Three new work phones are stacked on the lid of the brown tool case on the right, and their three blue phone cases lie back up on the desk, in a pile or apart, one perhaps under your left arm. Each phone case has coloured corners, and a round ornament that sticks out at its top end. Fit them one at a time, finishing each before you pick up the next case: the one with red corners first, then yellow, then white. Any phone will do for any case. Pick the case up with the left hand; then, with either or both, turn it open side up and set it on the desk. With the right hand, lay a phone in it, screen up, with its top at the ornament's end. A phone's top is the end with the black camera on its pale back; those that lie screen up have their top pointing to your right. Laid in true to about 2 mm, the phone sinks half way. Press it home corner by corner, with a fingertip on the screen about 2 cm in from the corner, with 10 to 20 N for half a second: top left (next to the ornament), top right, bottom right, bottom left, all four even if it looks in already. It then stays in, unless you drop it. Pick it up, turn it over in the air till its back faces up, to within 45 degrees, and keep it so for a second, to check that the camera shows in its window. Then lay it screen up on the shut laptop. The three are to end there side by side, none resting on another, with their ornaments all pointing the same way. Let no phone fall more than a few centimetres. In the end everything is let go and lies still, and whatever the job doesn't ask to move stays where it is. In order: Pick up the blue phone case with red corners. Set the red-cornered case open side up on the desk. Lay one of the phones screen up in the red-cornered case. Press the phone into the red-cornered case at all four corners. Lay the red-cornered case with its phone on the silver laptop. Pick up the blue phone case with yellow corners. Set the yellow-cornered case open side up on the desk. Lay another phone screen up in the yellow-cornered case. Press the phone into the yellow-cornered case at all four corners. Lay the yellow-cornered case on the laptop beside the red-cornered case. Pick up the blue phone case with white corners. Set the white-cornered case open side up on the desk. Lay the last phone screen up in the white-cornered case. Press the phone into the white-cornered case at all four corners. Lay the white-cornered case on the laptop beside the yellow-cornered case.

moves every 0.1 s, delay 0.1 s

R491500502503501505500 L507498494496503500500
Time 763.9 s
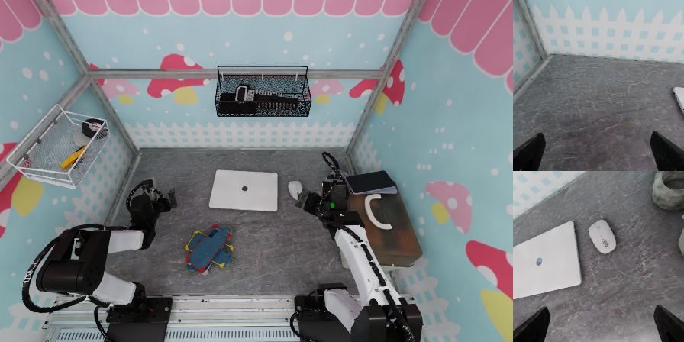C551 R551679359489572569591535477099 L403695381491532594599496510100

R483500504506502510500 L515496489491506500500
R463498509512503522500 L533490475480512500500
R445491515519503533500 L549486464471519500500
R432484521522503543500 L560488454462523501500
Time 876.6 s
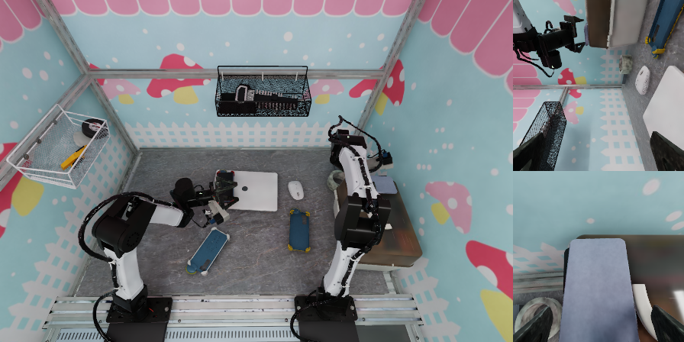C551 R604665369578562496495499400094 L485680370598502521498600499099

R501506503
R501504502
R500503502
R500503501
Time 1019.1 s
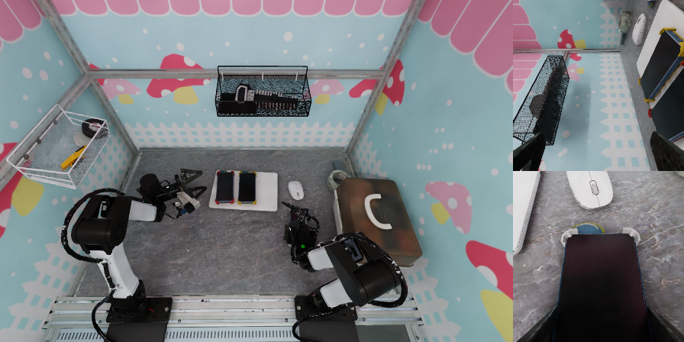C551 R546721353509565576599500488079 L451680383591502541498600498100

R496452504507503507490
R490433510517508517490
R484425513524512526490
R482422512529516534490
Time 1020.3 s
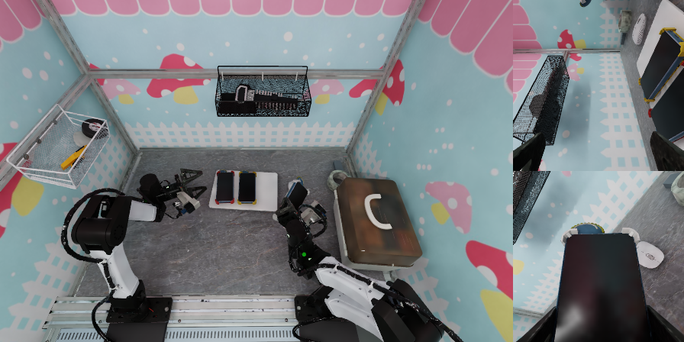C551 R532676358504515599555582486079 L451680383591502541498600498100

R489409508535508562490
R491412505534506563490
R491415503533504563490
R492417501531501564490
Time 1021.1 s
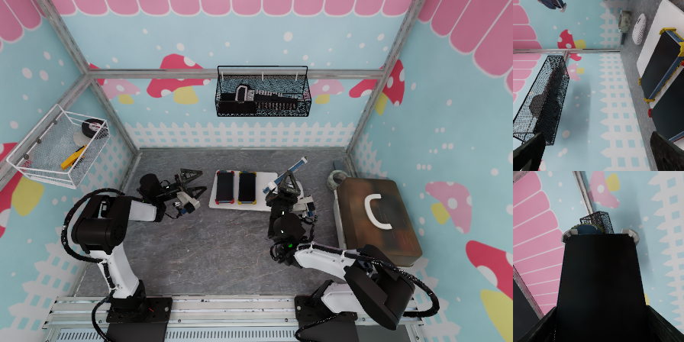C551 R522643364518476595457585530079 L451680383591502541498600498100

R495441496523493552490
R498456495518494538490
R499468495513495526490
R500479495508496515490
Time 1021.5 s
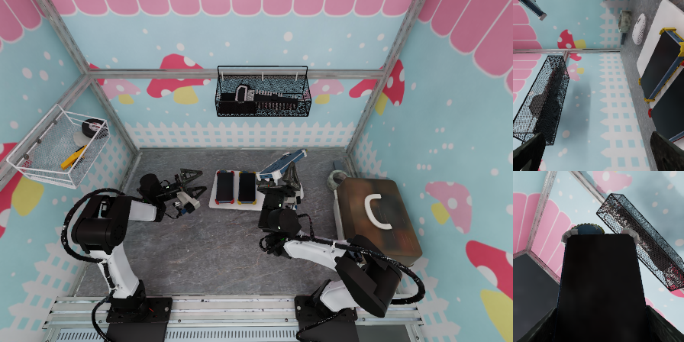C551 R521632364526468591428557540079 L451680383591502541498600498100

R499482496506497510490
R497482496506497507490
R497482496506497506490
R496482497506497505490
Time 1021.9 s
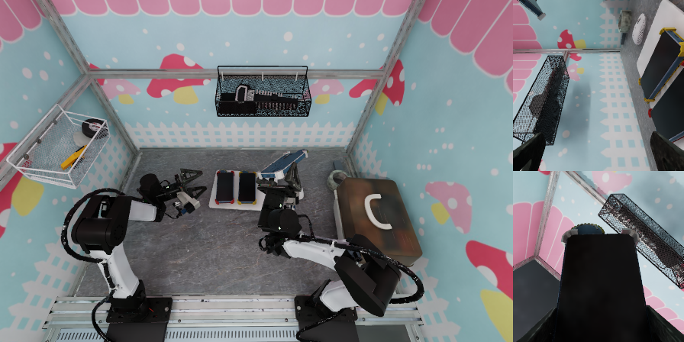C551 R522631363528469591426553541079 L451680383591502541498600498100

R495483497505497505490
R496485497504497504490
R497491498503497502490
R498496499
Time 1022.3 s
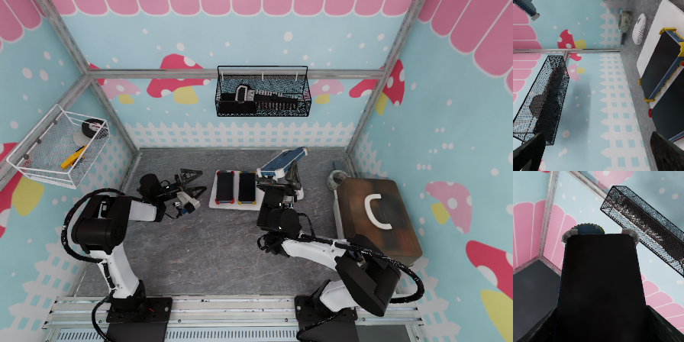C551 R521628363528467590423549542079 L451680383591502541498600498100

R499496499
R499496499
R499497499
R499497499
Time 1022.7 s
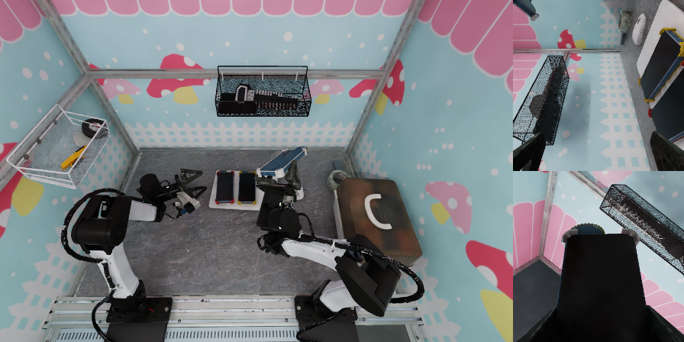C551 R520628363527466590423548541079 L451680383591502541498600498100

R500497499
R501498499
hold
hold
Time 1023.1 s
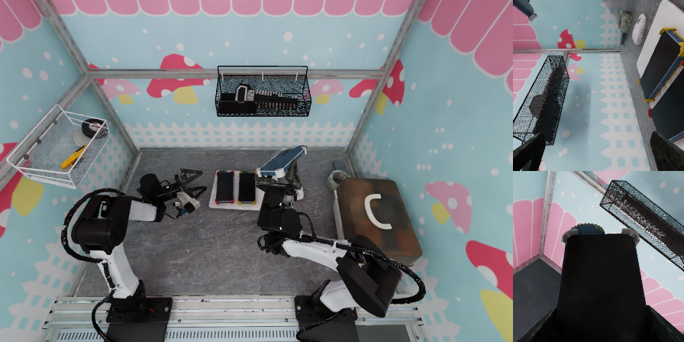C551 R520627362526465590422547541079 L451680383591502541498600498100

R500502501
R500503501
R500502501
hold
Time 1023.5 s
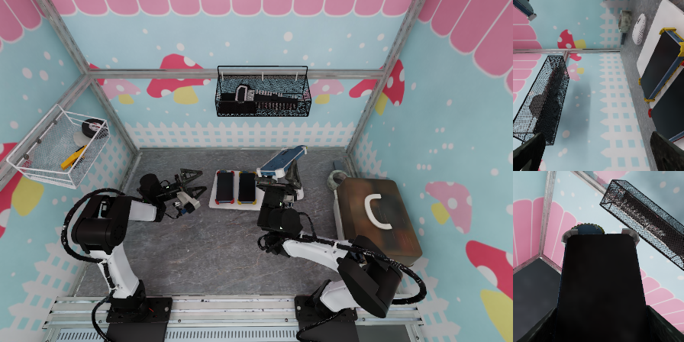C551 R520627363526465590422548541079 L451680383591502541498600498100

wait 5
R499506503498501494490
R499511505496502489490
R497524511491504476490
R497536517486506464490
R496546522482507454490
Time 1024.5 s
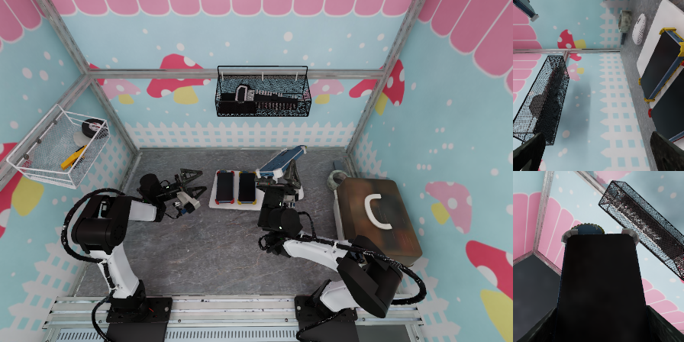C551 R520630364523466591431561540079 L451680383591502541498600498100

R493550525480507449490
R491553526479505446490
R491555526479504445490
R493556525478503445490
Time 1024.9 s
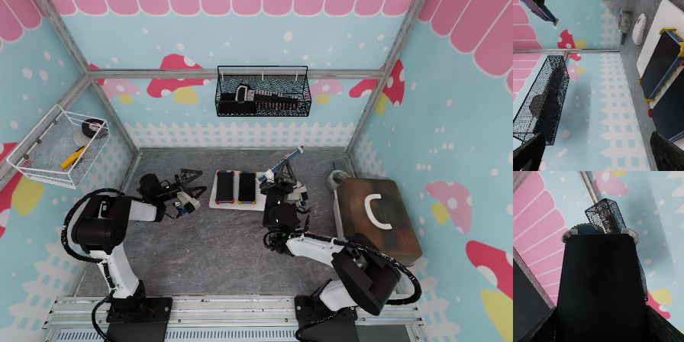C551 R519643372513475596470591527079 L451680383591502541498600498100

R494556524478502445490
R496557523478501446490
R497557523478500446490
R498558524477499446490
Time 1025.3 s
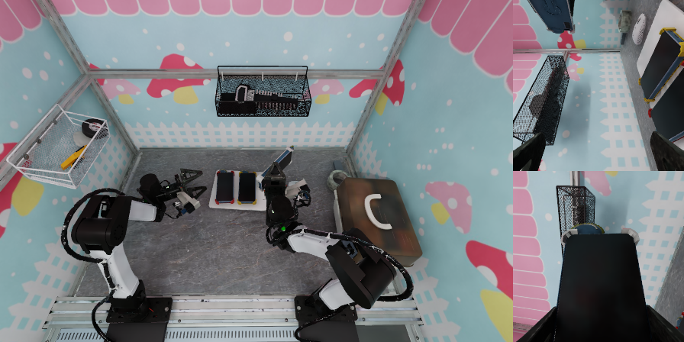C551 R517659379503493600520598506079 L451680383591502541498600498100

R499554525478497447490
R499548526478495449490
R500545527479493451490
R501546527478490452490
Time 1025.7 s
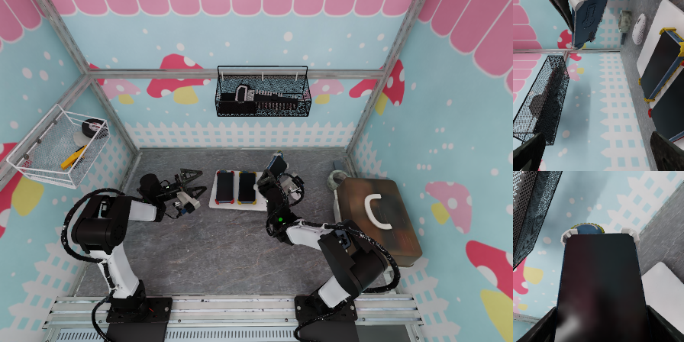C551 R515676386496519598565575488079 L451680383591502541498600498100

R502548527477487452490
R503549526475485453490
R503549526475484453490
R504547523477484457490
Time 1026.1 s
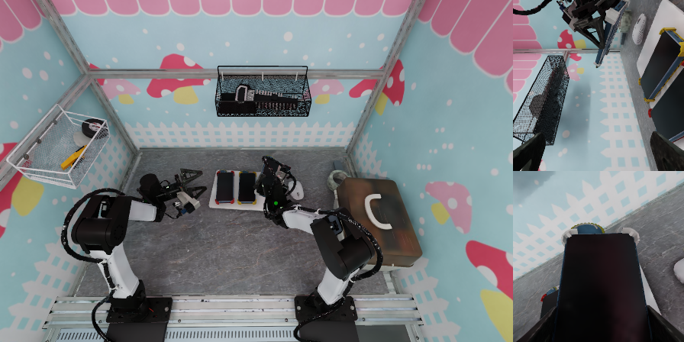C551 R513691394493546588592537488079 L451680383591502541498600498100

R506547519479486461490
R509542512485491470490
R511535508492495479490
R512523506498499487490
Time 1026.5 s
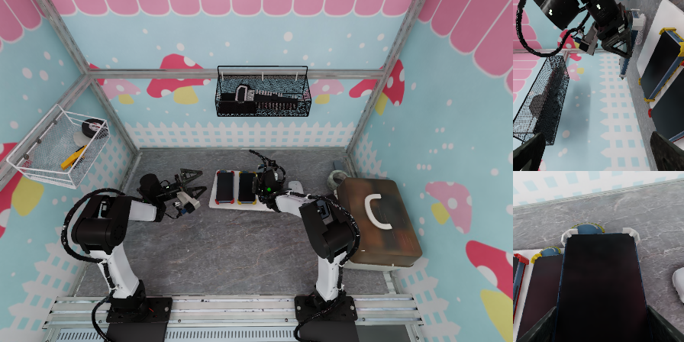C551 R512706397495565575600508500079 L451680383591502541498600498100

R511513508502502492490
R511504510504504494490
R510500510505505495490
R510498510505505496490
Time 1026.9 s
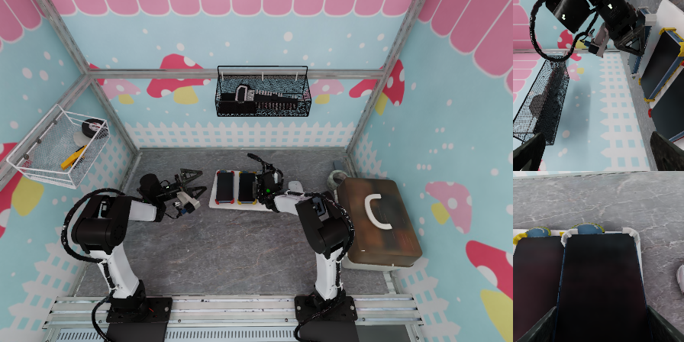C551 R512710396495568573600504502079 L451680383591502541498600498100

R510497510506505496490
R511497510506505496490
R510497510506505496490
R511497509505506496490
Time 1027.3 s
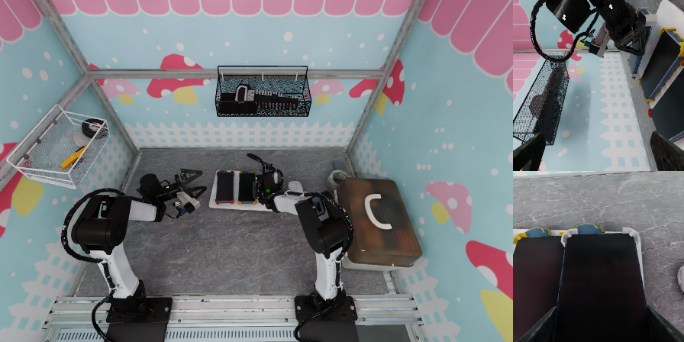C551 R512709397495567574600504503079 L451680383591502541498600498100

R511497507504505496490
R509497505503504497490
R505496504503503498490
R502498502
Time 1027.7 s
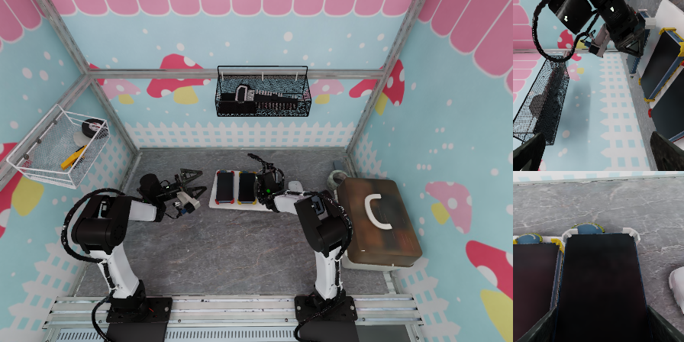C551 R515709399501565576600501499079 L451680383591502541498600498100

hold
hold
R498502499
R498501499
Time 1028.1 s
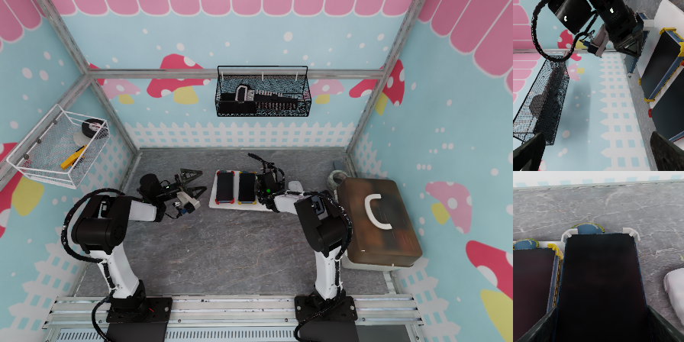C551 R515709399502564577600500498079 L451680383591502541498600498100

R498501499
R498500499
hold
R499502499
R500504499
R500509499
R500513499
R500516499
R501516498
R501513497
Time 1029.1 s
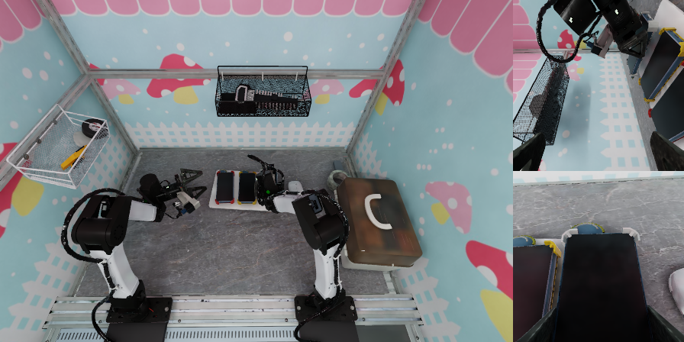C551 R515712400502564577600500498079 L451680383591502541498600498100

R501511497
R500511498
R500511498
R500512497
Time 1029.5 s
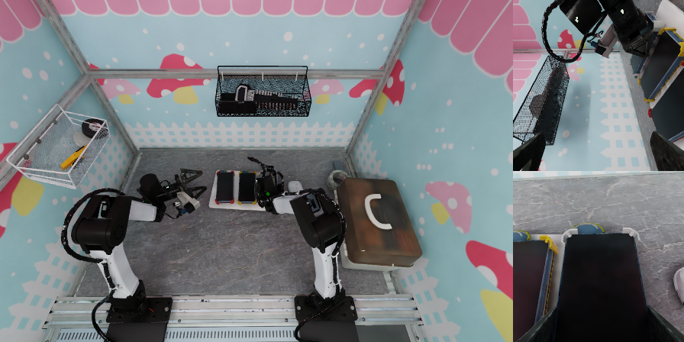C551 R515715400502563577600500498079 L451680383591502541498600498100

R500510496
R500508496
R501506497
R501506497
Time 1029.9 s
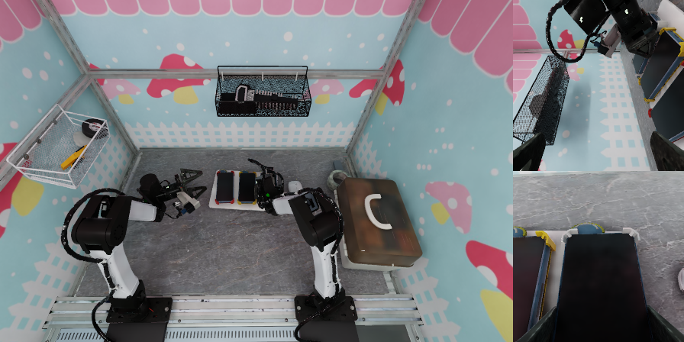C551 R515716400502563577600500498079 L451680383591502541498600498100

R501506497
R500506496
R501505496
R501505496
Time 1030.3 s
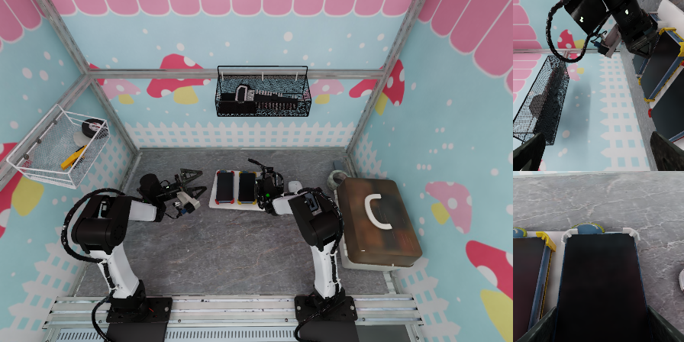C551 R515716400502563577600500498079 L451680383591502541498600498100

R501505496
R500504497
R500504497
R500504497
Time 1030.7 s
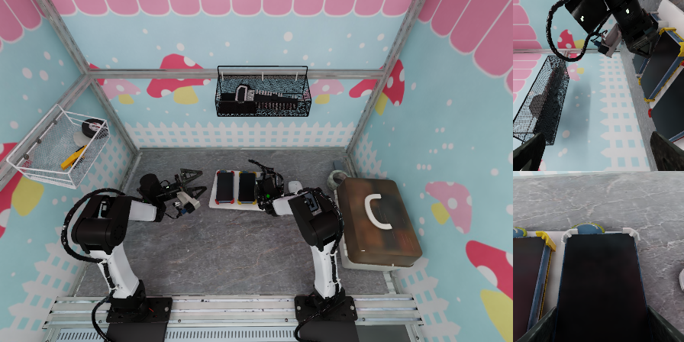C551 R515717400501563578600501498079 L451680383591502541498600498100

R501504497
R501504497
R501504497
R500504497
R500504497
R500504497
R501504497
R501504497
R500504497
R500504497
R501504497
R501504497
R501503497
R500503497498500500514
R501503497498500500510
R501500499499500500507
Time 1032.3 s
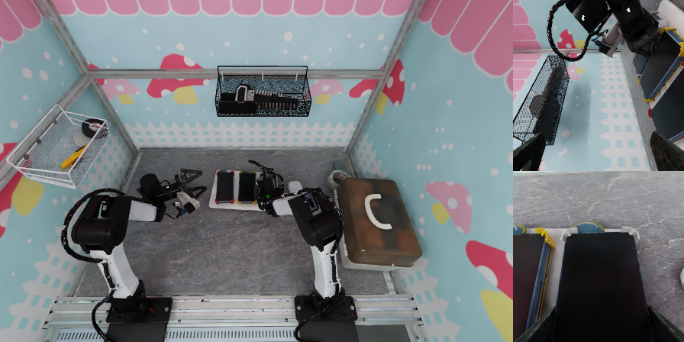C551 R515717399501563577600501498090 L451680383591502541498600498100

hold
hold
R500498500
hold
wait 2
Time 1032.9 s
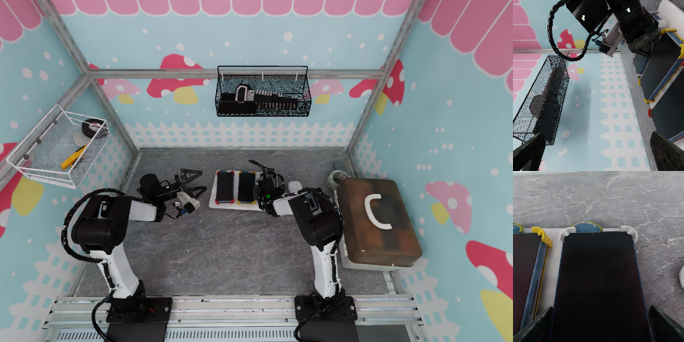C551 R515717399501564577600501498089 L451680383591502541498600498100

R500498500
R500498500
R499498501
R499498501
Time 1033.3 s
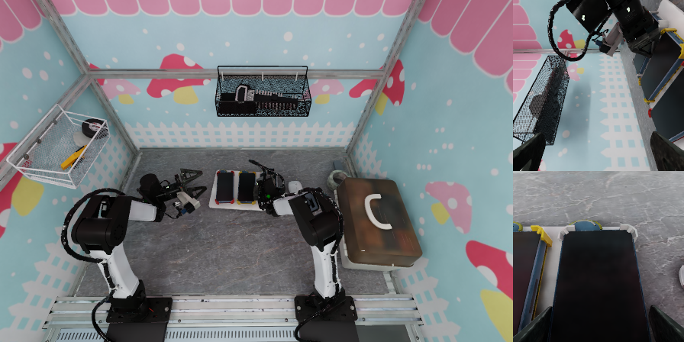C551 R515717399501564577600501498089 L451680383591502541498600498100

R499498501
R500498501
R500498501
R500498501
R499498501
R499498501
R499498501
R500498502
R500498502
R500498501
R499498501
R500498501
R500498501
R500498501
R499498501
R500498501
R500498501
R500498501
R499497501
R500495501
R500491501
R500487501
R499483502
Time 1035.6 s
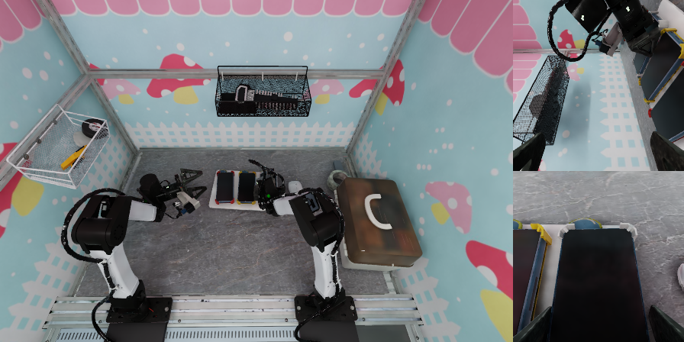C551 R516717398502566575600499498089 L451680383591502541498600498100

R498479504
R497474506503501502500
R496469507504501502500
R497461507504501502500
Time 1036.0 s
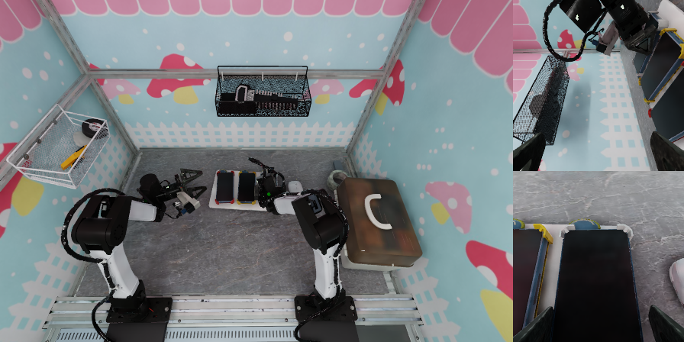C551 R516713398502567575600499499089 L451680383591502541498600498100

R498456506504501502500
R504453500503502502500
R509453494503503502500
R518461485502505501500
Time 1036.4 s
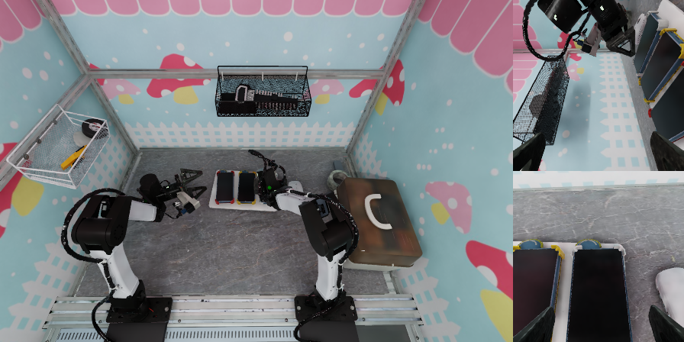C551 R516700397501565576600500499089 L451680383591502541498600498100

R524468479501506501500
R527480477500507500500
R530489477499508500500
R527494481499509500500
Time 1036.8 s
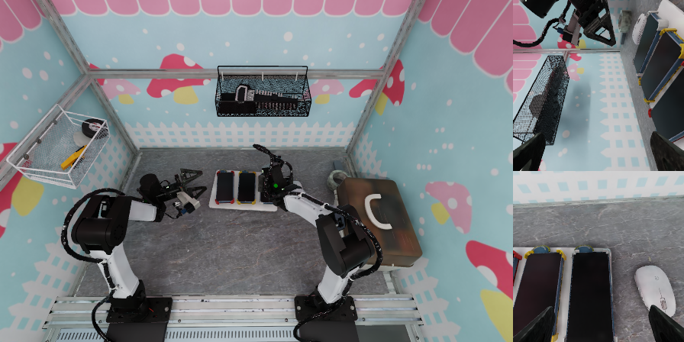C551 R521690390502564577600500497089 L451680383591502541498600498100

R524495484500508500500
R521494487501508500500
R519494490502507500500
R516495493502507500500
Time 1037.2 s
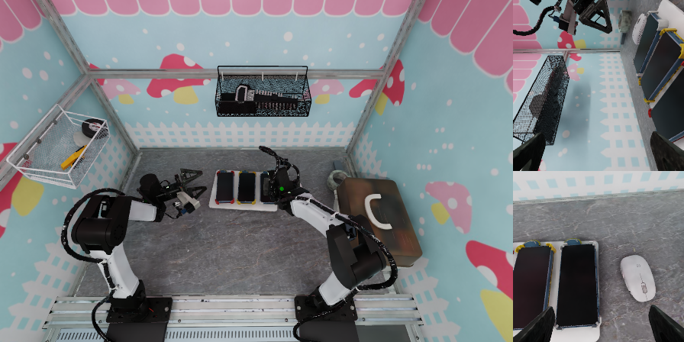C551 R526688385506565576600500493089 L451680383591502541498600498100

R514496495502506501500
R513497496501506501500
R513497495501506501500
R513497495502506501500
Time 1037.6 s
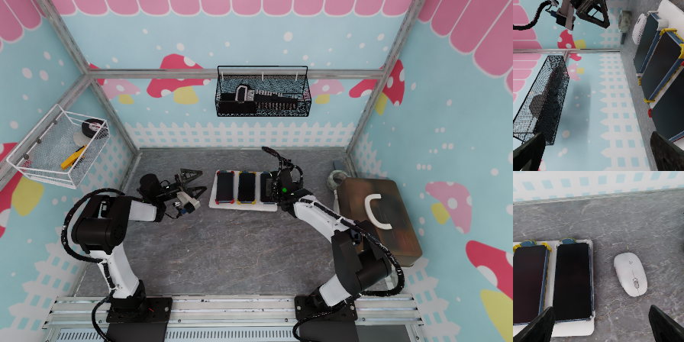C551 R529686383507565575600499491089 L451680383591502541498600498100

R512497495502505501500
R511498497502505500500
R509499500502505500500
R507500501502505500500
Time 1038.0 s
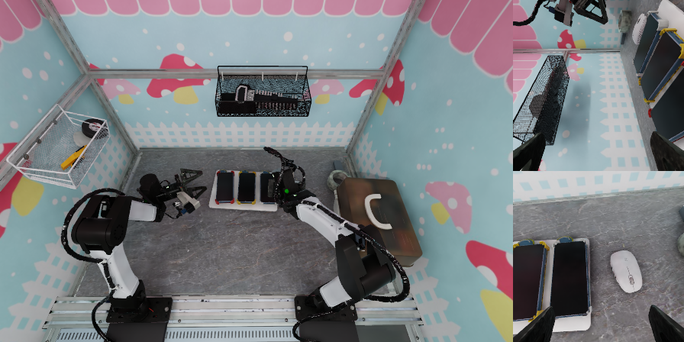C551 R530685382508565575600499490089 L451680383591502541498600498100

R507500502502504501500
R506500502502504501500
R506500502502504501500
R505499502502504501500
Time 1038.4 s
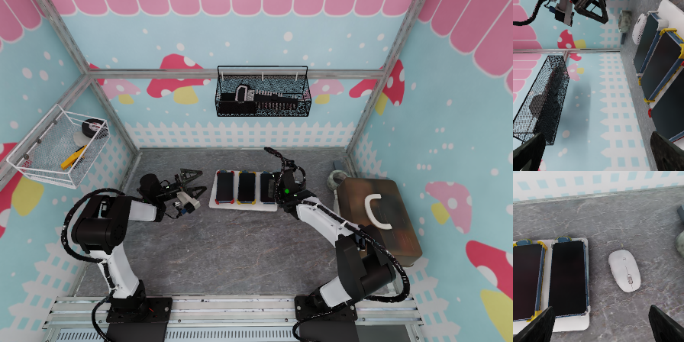C551 R531686381509566575599499489089 L451680383591502541498600498100

R503498503502503501500
R502498503502502501500
R501498502
hold
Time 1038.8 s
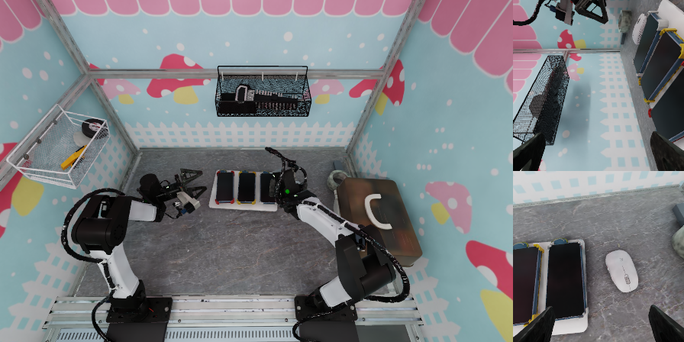C551 R532686382511565576599500486089 L451680383591502541498600498100

hold
hold
hold
hold
